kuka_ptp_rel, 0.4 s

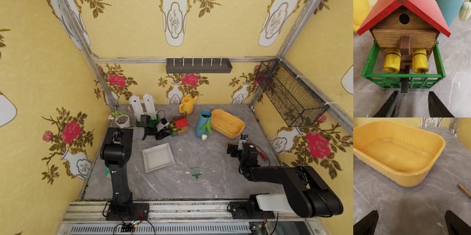R joints 3 83 12 42 9 4, 337 -317 53, 87 -12 -48, -13 -99 2, 88. L joints -6 122 70 -2 51 45, 448 124 42, 29 -81 -51, -94 -35 2, 40. Camera -59 61 802, 64 0 -77, -1 -100 -1

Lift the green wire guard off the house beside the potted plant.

R: GRIP(88.4)
L: PTP_REL {A1 0.06, A2 0.06, A3 0.20, A4 -0.19, A5 -0.04, A6 -0.10}
L: GRIP(39.8)
